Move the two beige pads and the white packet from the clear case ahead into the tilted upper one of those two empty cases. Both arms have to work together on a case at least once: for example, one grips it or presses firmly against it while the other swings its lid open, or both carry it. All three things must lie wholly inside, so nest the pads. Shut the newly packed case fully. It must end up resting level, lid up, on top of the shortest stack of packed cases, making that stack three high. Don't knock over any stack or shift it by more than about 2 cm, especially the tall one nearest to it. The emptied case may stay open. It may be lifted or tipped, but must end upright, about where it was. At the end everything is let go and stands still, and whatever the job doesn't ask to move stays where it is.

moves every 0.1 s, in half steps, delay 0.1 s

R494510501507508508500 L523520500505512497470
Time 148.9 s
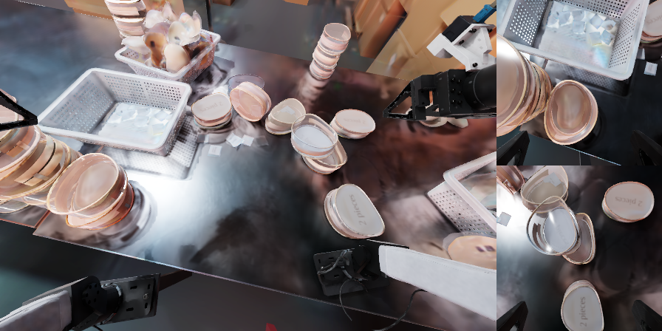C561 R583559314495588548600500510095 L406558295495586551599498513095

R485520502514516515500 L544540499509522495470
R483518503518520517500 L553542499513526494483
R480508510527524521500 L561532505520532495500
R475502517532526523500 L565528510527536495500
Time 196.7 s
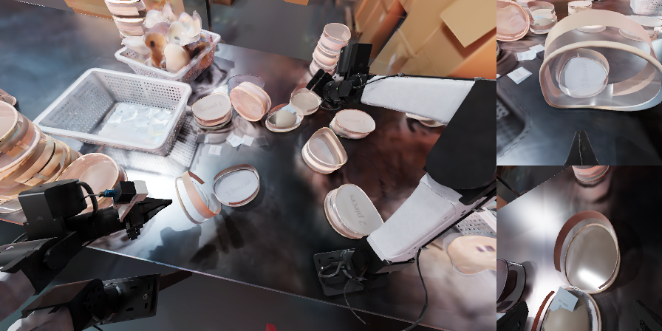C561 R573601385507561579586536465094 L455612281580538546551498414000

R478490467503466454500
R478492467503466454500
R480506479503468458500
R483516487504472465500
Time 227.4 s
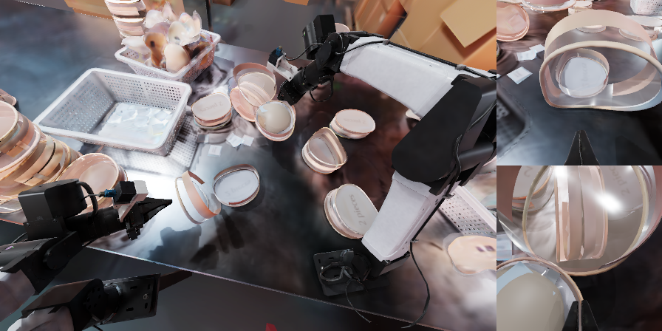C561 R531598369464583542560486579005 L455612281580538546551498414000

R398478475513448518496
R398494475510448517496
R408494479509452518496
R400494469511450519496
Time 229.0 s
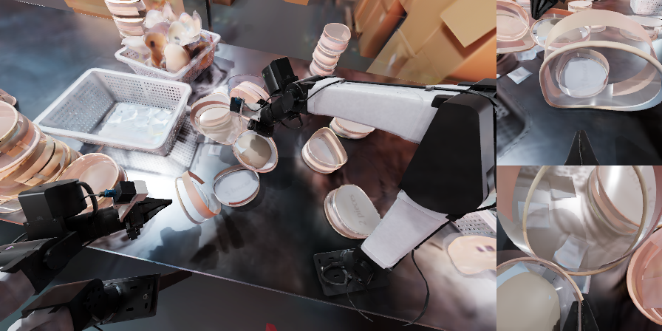C561 R506612347454583531515473595005 L455612281580538546551498414000

R462430488523490523496
R461430486523490523496
R460428492521490523496
R460428496519490524496
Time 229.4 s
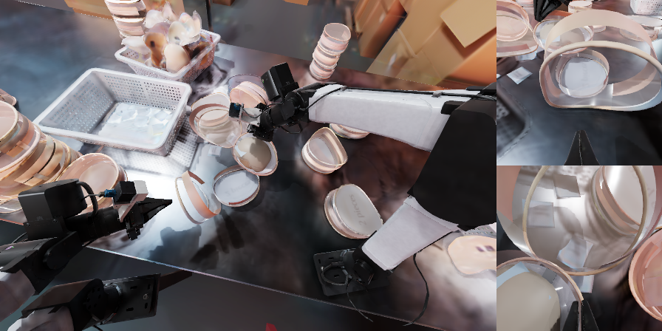C561 R506613344454582534514469594005 L455612281580538546551498414000

R463430501515490526496
R465432500514490524496
R465432500513490525496
R465432500513490525496
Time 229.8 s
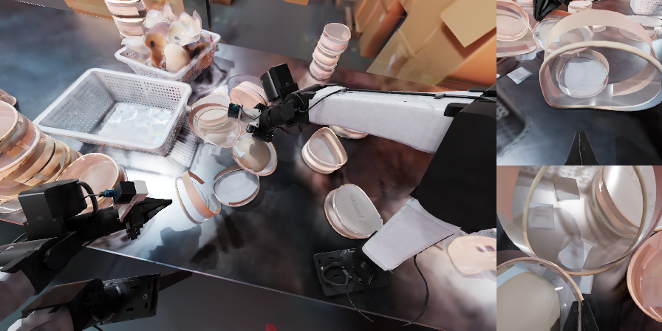C561 R506612344454581536514467593005 L455612281580538546551498414000

R467438499512490523496
R472456496507492519496
R478480495502494511496
R487502494496496505496
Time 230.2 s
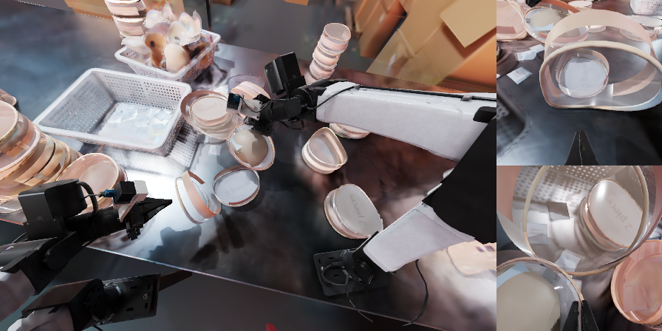C561 R502603345446574540514461591005 L455612281580538546551498414000

R494510494
R499510498
R503510501
R503510501
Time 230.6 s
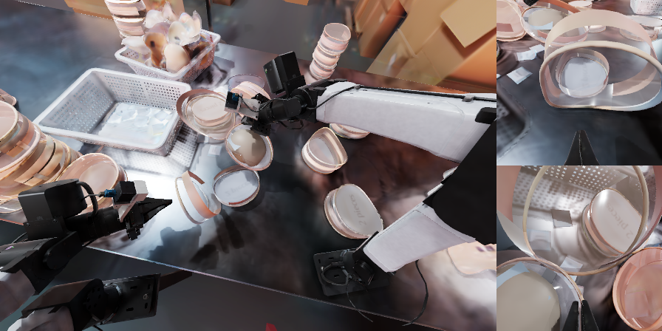C561 R501603344444573538514463592005 L455612281580538546551498414000

R503510501
R503510501
R503510501
R503510501
R503508501
R503504501
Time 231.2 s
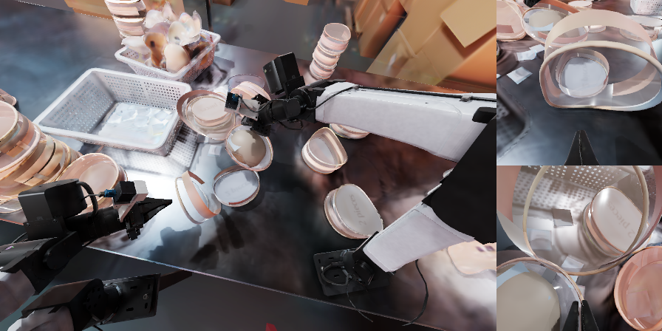C561 R501603344444574538514463592005 L455612281580538546551498414000

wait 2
R502498503
R502498503
R502498503
R502498503
R499490494517500497496
R498482485530500496496
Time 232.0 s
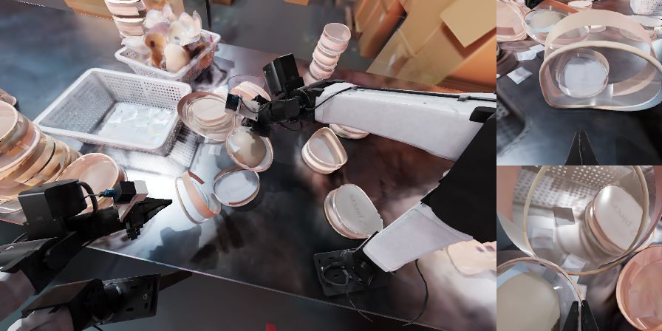C561 R501604344445574537514464592005 L455612281580538546551498414000

R497476476544500495496
R493454474553498496496
R490432483562498498496
R490430487564500498496
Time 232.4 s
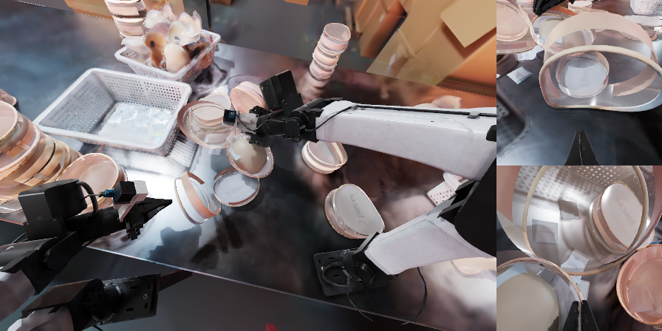C561 R501606338448572546510451587005 L455612281580538546551498414000

R493436485563502497496
R495438484565502496496
R498442480565504496496
R499444479565504496496
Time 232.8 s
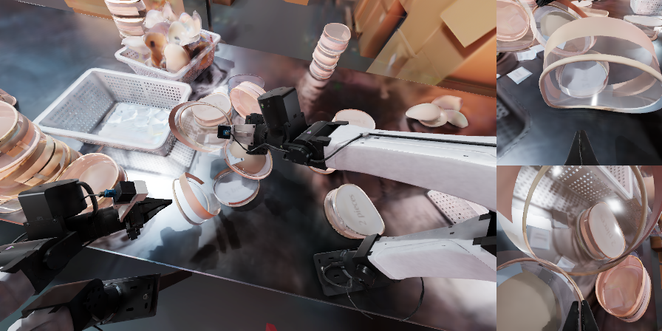C561 R499600332448559561506431572005 L455612281580538546551498414000

R500446477563506497496
R503448475562506495496
R505452474562508495496
R507452470563508497496
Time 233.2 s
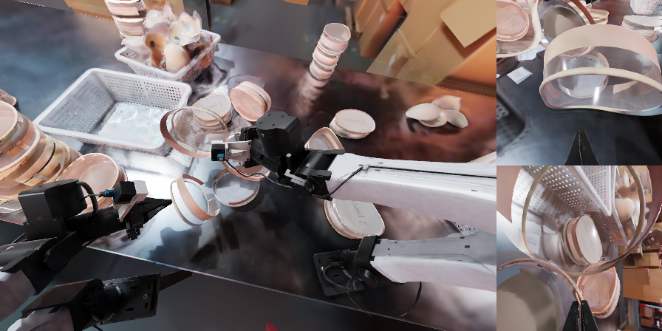C561 R496597325448544573502415552005 L455612281580538546551498414000

R511456475557510498496
R514458480550510498496
R515460486544512499496
R513462487542512500496
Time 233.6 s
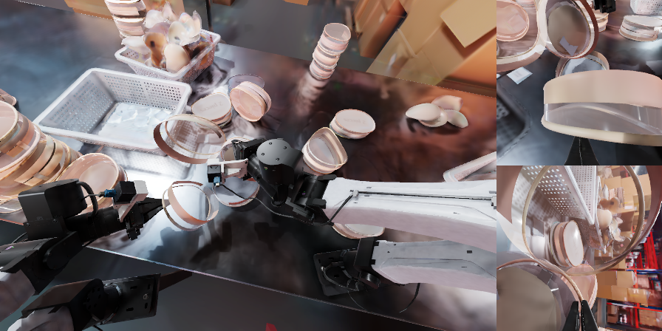C561 R495595319448528580498405532005 L455612281580538546551498414000

R509466483539510502496
R508468481535508504496
R510468485531508505496
R512468488529508506496
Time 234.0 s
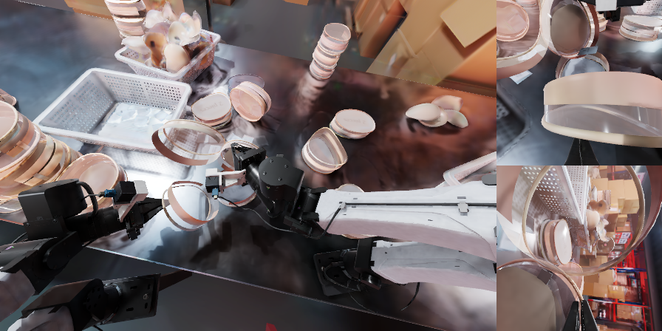C561 R494594316449518584495402518005 L455612281580538546551498414000

R511468487527506507496
R510470485526506505496
R511474487522506505496
R512476493518506506496
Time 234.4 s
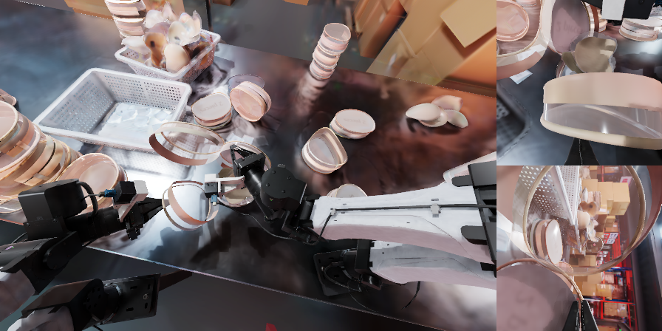C561 R494593313449510586495400508005 L455612281580538546551498414000

R514482496512506504496
R515486498509504504496
R514490496507504503496
R514494496504504502496
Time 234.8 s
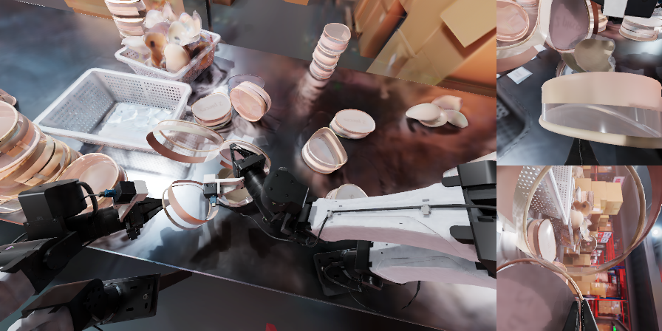C561 R494591313450505586496400504005 L455612281580538546551498414000

R511494498
R506496499
R503496498
R501496497
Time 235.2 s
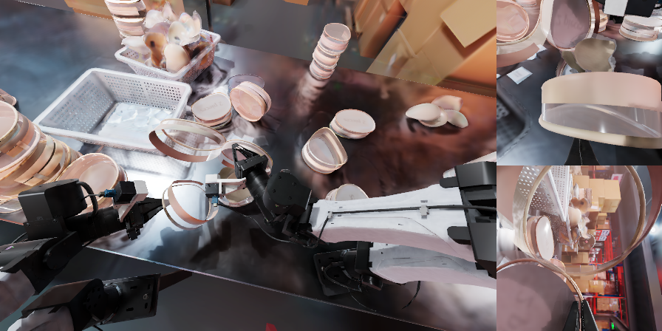C561 R495591313451504587497400502005 L455612281580538546551498414000

hold
hold
hold
hold
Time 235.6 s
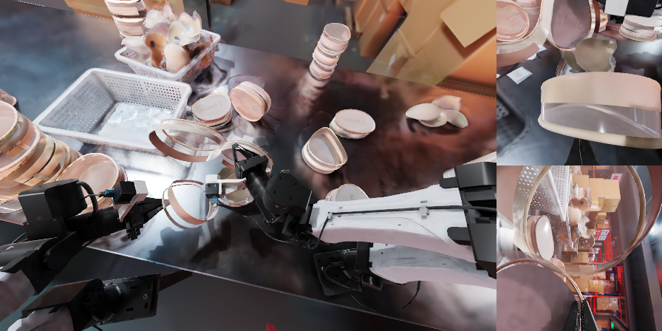C561 R495591313451503587497400502005 L455612281580538546551498414000

hold
hold
hold
hold
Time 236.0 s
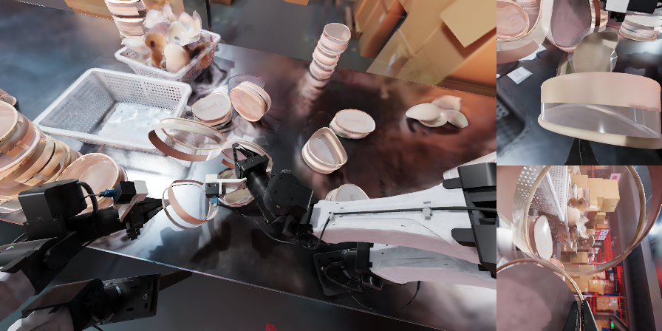C561 R496590313451503587498400502005 L455612281580538546551498414000

hold
hold
hold
hold
